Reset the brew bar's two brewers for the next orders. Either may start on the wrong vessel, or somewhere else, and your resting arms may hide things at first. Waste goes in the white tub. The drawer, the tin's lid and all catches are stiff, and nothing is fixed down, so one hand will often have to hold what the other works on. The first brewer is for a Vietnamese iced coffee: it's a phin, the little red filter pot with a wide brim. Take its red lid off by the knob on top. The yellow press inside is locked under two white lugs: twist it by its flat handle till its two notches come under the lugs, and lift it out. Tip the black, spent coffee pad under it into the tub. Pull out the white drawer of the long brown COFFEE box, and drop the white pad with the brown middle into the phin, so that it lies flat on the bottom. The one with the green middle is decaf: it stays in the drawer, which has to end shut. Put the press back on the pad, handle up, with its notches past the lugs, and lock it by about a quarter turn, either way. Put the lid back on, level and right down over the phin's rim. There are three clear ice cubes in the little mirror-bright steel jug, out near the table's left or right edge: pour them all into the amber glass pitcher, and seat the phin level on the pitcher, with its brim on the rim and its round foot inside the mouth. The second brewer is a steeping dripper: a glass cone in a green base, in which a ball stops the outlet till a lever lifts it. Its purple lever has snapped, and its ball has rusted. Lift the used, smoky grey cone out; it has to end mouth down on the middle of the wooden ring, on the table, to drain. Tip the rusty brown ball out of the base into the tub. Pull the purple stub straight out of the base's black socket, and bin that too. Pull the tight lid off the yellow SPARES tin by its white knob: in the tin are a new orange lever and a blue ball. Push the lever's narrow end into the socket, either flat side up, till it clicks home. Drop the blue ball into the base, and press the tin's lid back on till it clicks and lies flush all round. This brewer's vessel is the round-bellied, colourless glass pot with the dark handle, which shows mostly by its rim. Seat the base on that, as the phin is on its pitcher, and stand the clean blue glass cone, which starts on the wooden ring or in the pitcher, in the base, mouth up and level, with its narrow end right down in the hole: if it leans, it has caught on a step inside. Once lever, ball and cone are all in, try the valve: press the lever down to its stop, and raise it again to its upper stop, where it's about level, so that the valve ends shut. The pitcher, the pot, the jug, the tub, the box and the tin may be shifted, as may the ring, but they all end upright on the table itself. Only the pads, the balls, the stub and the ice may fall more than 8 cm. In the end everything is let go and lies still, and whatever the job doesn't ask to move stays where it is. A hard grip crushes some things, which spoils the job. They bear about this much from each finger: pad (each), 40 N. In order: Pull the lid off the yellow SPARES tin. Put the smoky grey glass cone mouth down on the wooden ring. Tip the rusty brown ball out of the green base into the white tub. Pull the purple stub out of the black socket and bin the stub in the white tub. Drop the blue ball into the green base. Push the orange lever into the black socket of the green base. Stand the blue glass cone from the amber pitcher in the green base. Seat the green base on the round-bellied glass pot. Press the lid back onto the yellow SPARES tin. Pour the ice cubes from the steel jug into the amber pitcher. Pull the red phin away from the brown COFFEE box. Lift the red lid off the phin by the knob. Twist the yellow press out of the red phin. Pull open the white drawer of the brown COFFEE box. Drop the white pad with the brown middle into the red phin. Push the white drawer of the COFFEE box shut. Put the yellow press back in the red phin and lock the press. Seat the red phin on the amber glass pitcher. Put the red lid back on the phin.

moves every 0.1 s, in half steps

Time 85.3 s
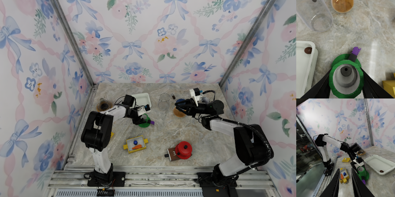C551 R541648357401490505501534594028 L499707371563576518526501404058

hold
hold
hold
hold
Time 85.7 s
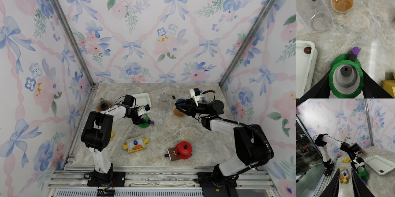C551 R541648357401490505501534594028 L499708370563576518526501404058

R490528503502506498500 L498502500500500502522
R479556507503512496500 L498502500500500502522
R471582512501516494500 L498502500500500502521
R465596513500518488506 L495478509508500499500
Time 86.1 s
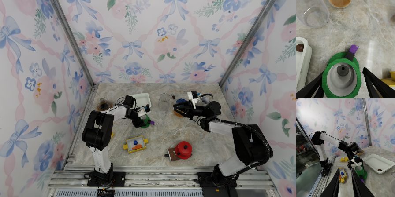C551 R538655357401491509506533594029 L498710368562577514526496404079

R466602519504520485506 L489458511512500498500
R468600520506522481500 L483446510512500498500
R468602518507520477500 L479432511512500498500
R468604516507518473500 L477418513516500496500
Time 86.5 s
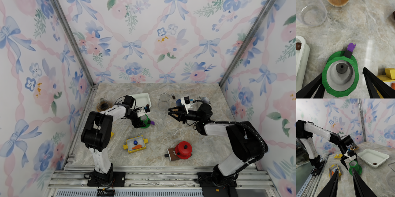C551 R533668360402499518517530594033 L497708366561579511526494404079

R470600514508516471500 L476416517516500496500
R471604512508512467506 L478432515518500484500
R471606510509510461506 L484448514520502471500
R475590507508506465500 L489462509520502467500
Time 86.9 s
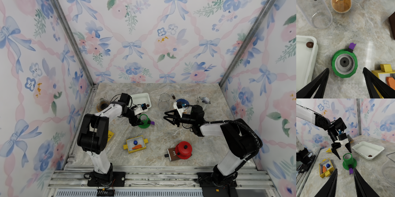C551 R529683361404514525528524593038 L493703367564576514528494404079

R473586510511502462500 L495468509523504461500
R471584512513498460500 L500462512528504454500
R477564509512498466500 L502454518531504460500
R476570505511494464500 L501450520534504455500
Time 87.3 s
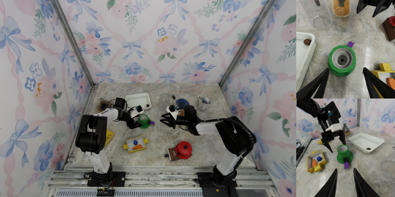C551 R525695363409530527533515593038 L491705365574565516528491404079

R474574503511492460500 L501446522536504451500
R469582506512486454500 L496450519537504445500
R470584502510484454500 L494452517535504445500
R482564498508486465500 L498452518531504456500
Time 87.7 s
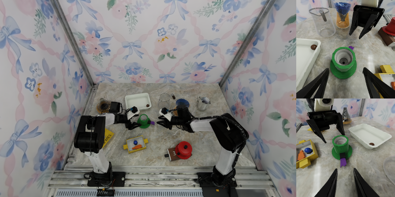C551 R521705365415547526531503595038 L490704365586547522528494404079

R493542493505490477500 L498462516529506458500
R497520490502492488500 L498470512527506460500
R495506493501494496500 L493482509523504463500
R491500493502494500500 L493486507522504469500
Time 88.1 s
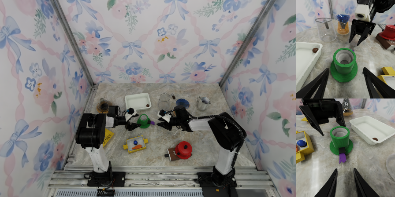C551 R522710365419553525530500595038 L490705366592532524527494404079

R489496493502494502500 L493484511525504473500
R487496494500494502500 L493484511525504475500
R489496493500494502500 L493480509521504479500
R491496495 L493480507522504481500
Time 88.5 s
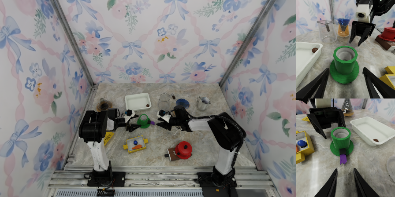C551 R520709365419553525529498596038 L490707366594522525527494404079

R496498497 L491478507522502483500
R497500494 L490484503520502483500
R497500494 L490488501518502486500
R497498496 L490488503520502485500
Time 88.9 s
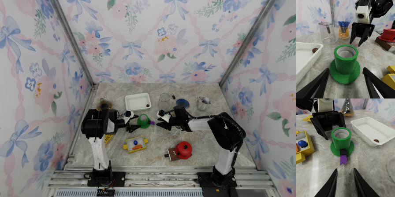C551 R520709365419553524528499596038 L489709366595516525527494404079

L488486504520502485500
L488482502519502487500
L490474501519502491500
L492468501520504495500
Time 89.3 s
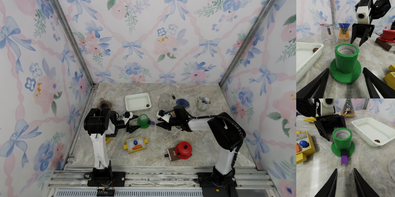C551 R520709364418553523527499596038 L489710367596511526527494404079

L492474501518502496500
L492478499514502498500
L492480501514502498500
L494484499510502499500
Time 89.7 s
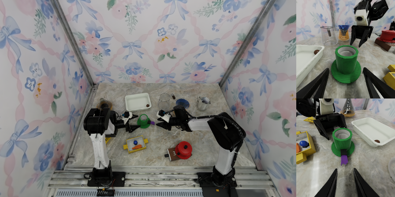C551 R520709364418553523527499596038 L488709367596510526526497403079

L496486501510502499500
L498488500508500499500
L498492500
L500496500
